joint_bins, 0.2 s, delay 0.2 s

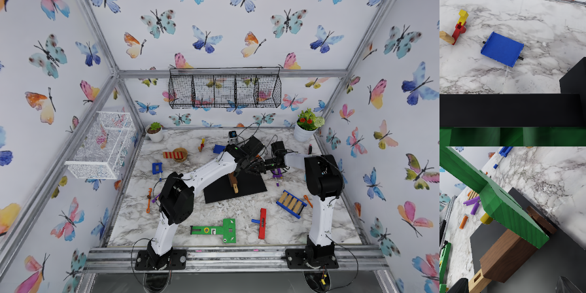R joints 9 125 76 -21 -71 -22, 390 -77 74, -3 95 -30, 71 -19 -68, 67. L joints -49 118 108 -53 -36 -53, 396 2 183, 69 11 -71, 20 -98 4, 31. Camera -117 68 881, 63 0 -78, -1 -100 0

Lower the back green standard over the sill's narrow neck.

128 128 128 128 128 128 182 128 127 126 129 128 130 0
